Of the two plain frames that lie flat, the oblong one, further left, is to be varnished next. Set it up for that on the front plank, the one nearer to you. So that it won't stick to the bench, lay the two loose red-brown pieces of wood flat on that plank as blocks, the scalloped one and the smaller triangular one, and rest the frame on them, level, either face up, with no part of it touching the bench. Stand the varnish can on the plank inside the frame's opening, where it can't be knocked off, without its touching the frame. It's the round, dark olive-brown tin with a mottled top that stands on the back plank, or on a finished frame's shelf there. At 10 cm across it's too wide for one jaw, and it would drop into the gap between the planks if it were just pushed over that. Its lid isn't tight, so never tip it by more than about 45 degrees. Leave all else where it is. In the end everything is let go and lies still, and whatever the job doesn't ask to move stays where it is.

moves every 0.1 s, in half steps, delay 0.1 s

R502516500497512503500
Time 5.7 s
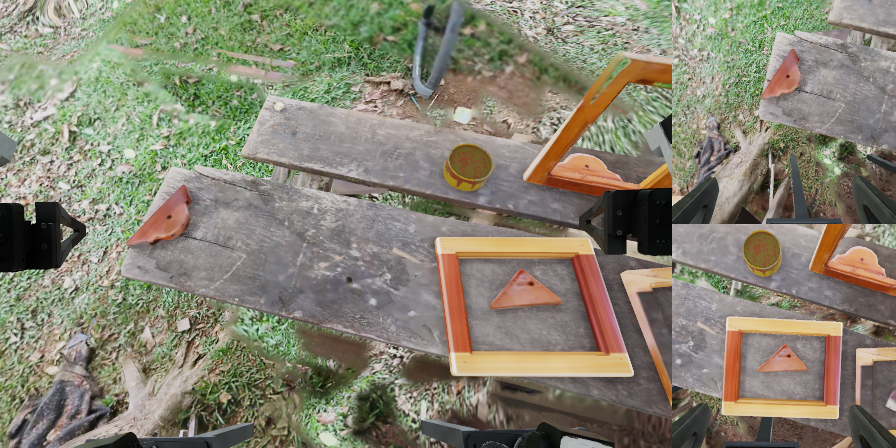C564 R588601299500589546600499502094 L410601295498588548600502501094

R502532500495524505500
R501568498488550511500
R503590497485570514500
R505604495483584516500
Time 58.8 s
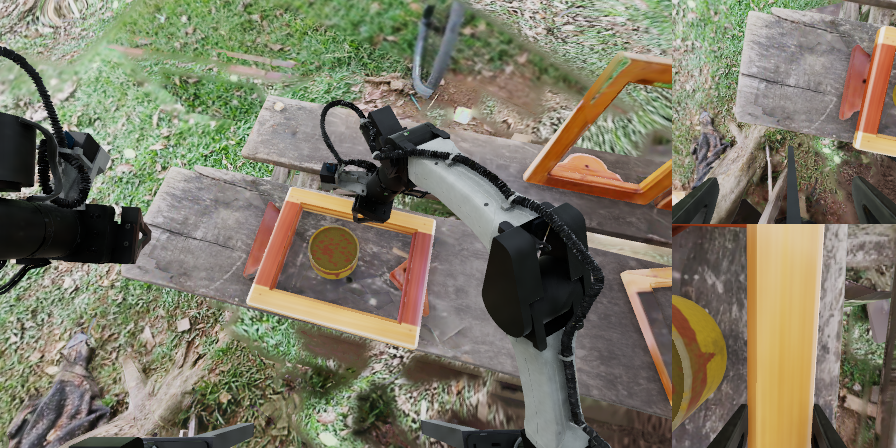C564 R511668337466594504525505597041 L422615301499592539600504495093

R480516529511500510522
R480514529512498509518
R485504530514498509500
R486486530516498508500
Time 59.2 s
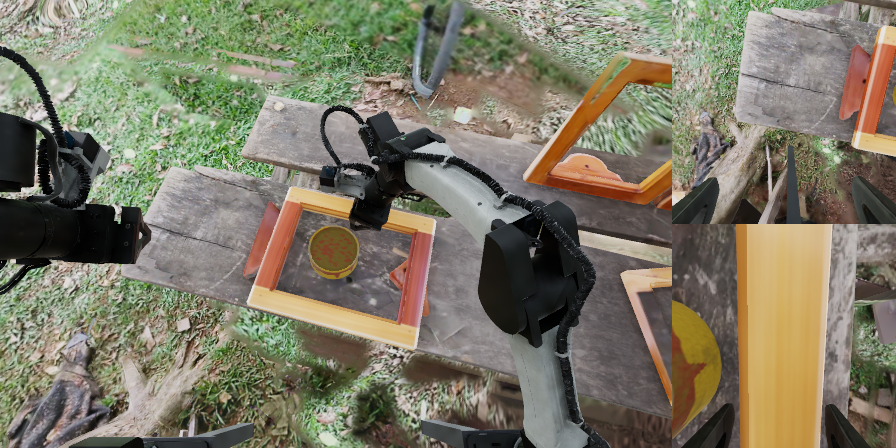C564 R510671337465594503526507596062 L422615301499592539600504495093

R488482527516498507500
R495468515509498502500
R501454504
R505426497500498498500
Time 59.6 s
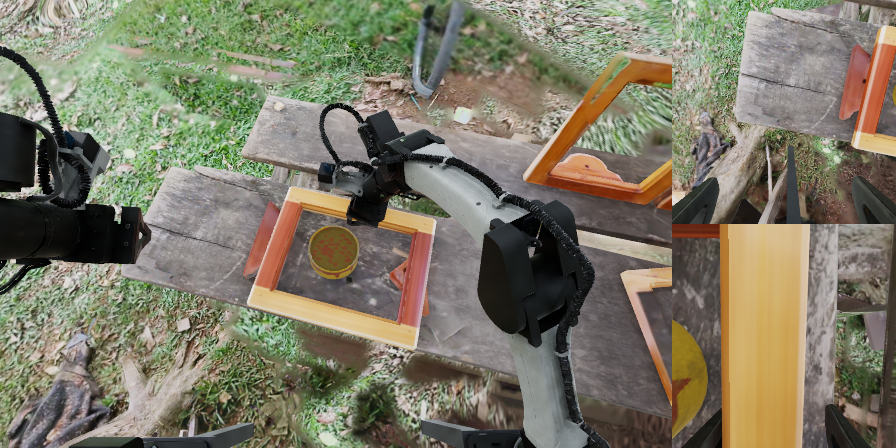C564 R508671340462592507525503597062 L422615301499592539600504495093

R505398495
R528364487501510498500
R551348474501522498500
R593354460506546501500
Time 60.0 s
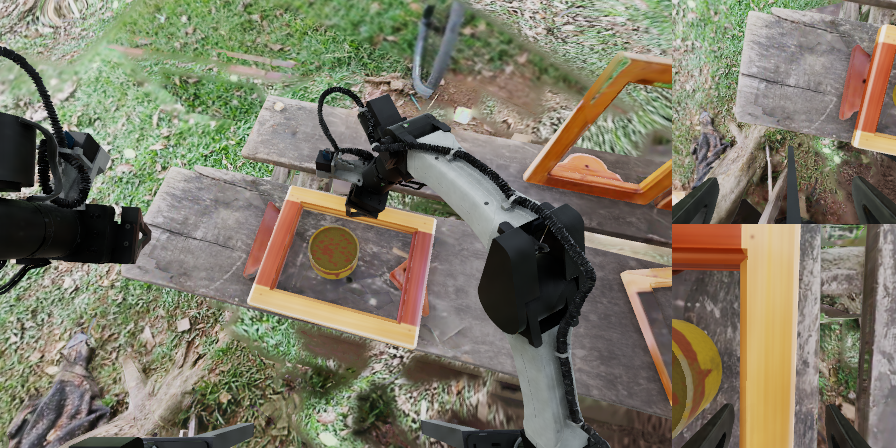C564 R508662340462592508526503596062 L422615301499592539600504495093

R631360453515566503500
R663392441513578501500
R665410451515580501500
R641428461514572499500
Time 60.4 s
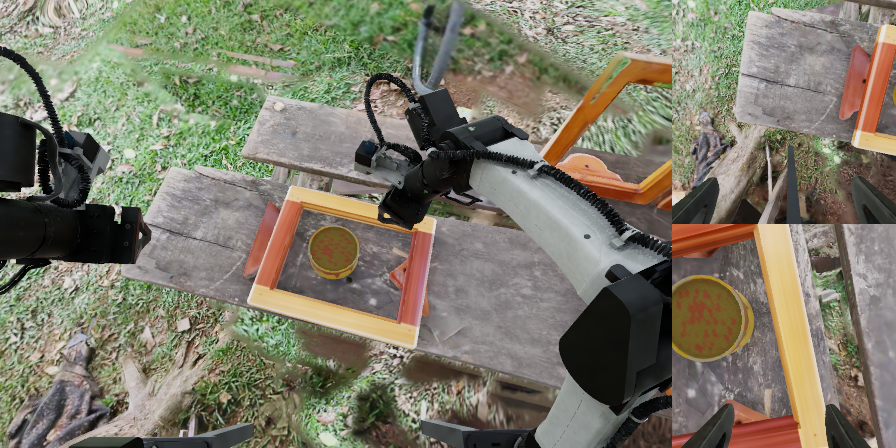C564 R523647329464592515547505588062 L422615301499592539600504495093

R624440461512562497500
R590450473511546495500
R572458481511534495500
R546468493511522495500
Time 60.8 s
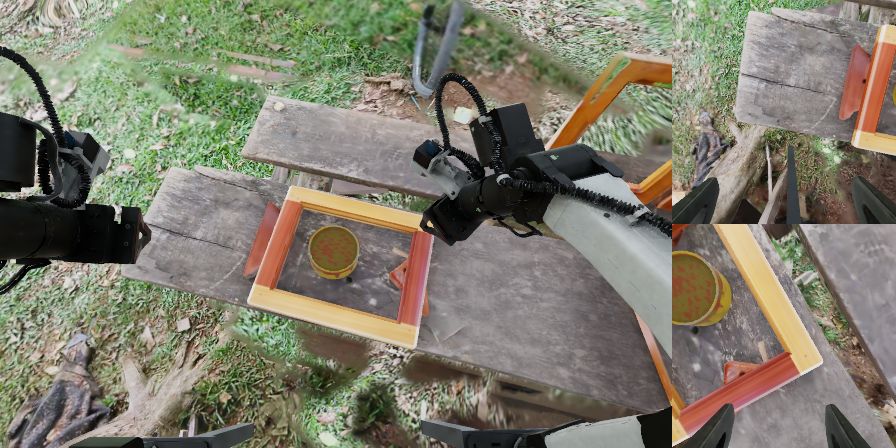C564 R542639320470591527573503568062 L422615301499592539600504495093

R533476499509514494500
R526476504509510494500
R524476505509508494500
R522476505509508494500
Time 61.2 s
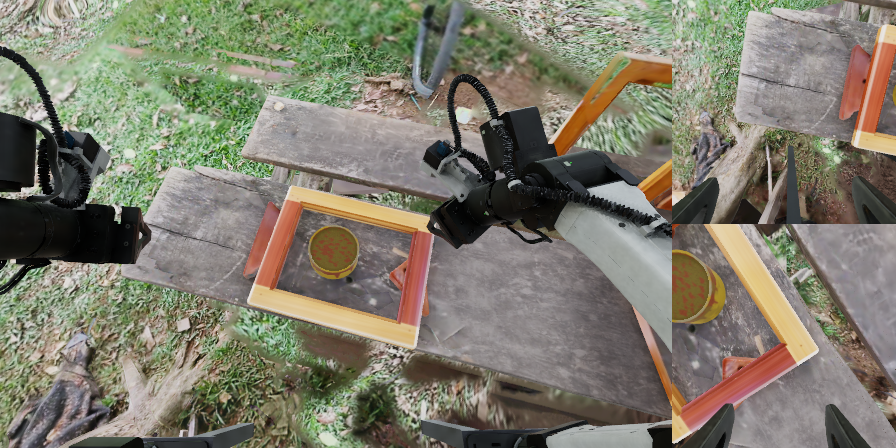C564 R545639319471591529576503565062 L422615301499592539600504495093

R522476505509508494500
R520476506509506496500
R513480503508504498500
R507488503
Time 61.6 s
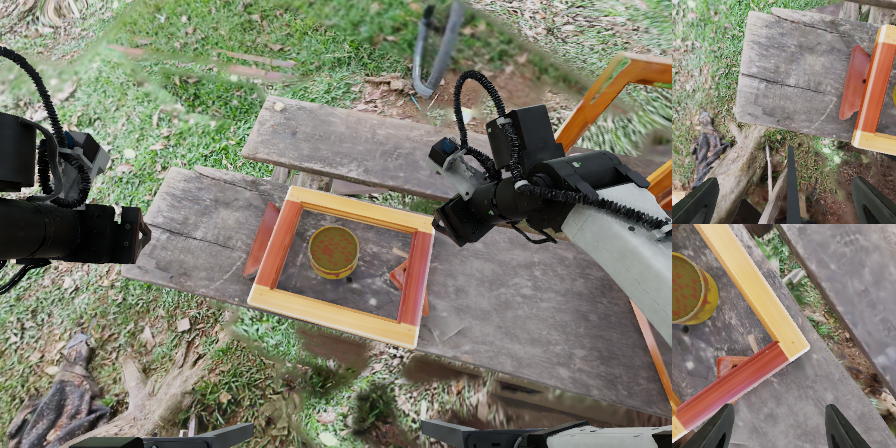C564 R547636320474591532578500563062 L422615301499592539600504495093

hold
hold
hold
hold
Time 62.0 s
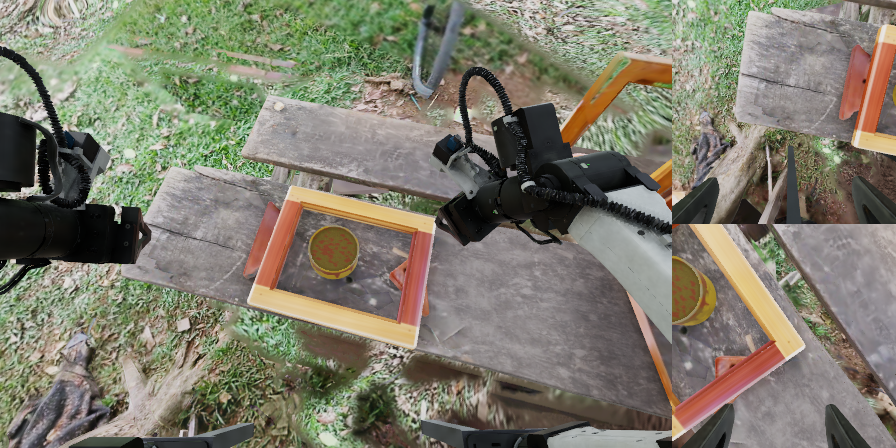C564 R547635320474591534578499563062 L422615301499592539600504495093

hold
hold
hold
hold
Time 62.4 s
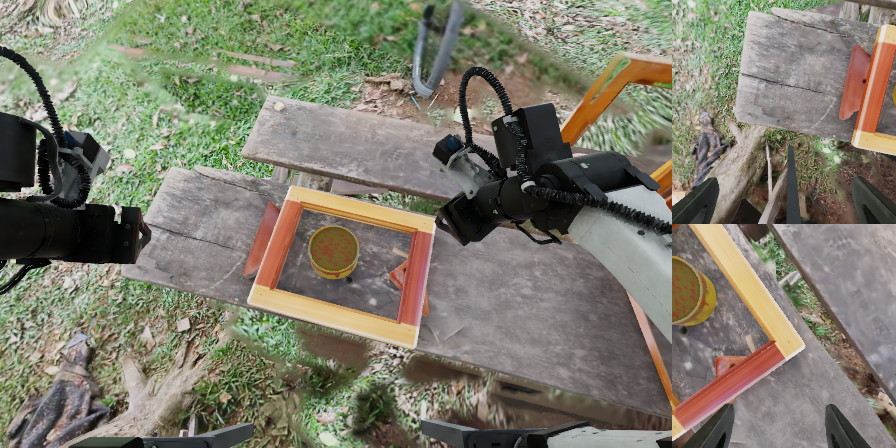C564 R547635320474591534578499563062 L422615301499592539600504495093

hold
hold
hold
hold
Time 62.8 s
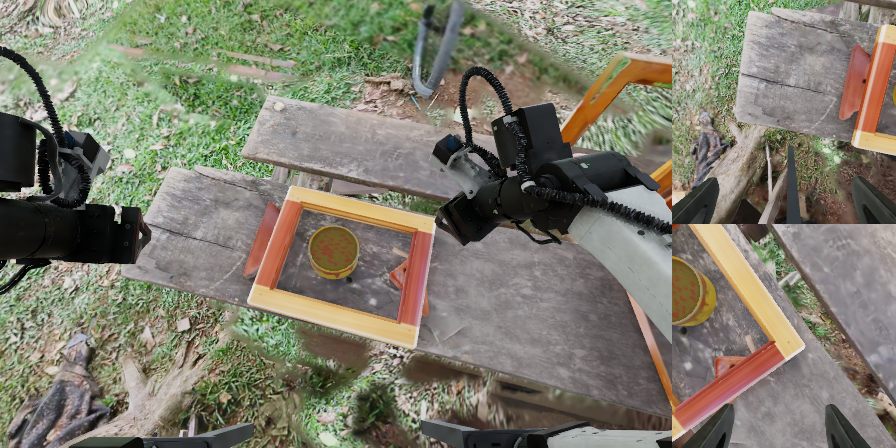C564 R547635320474590534578499563062 L422615301499592539600504495093

hold
hold
hold
hold
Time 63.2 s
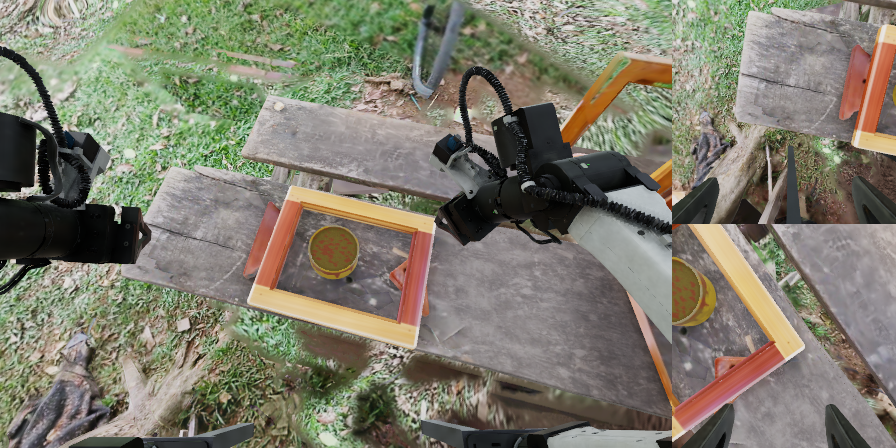C564 R547635320474590534578499562062 L422615301499592539600504495093

done
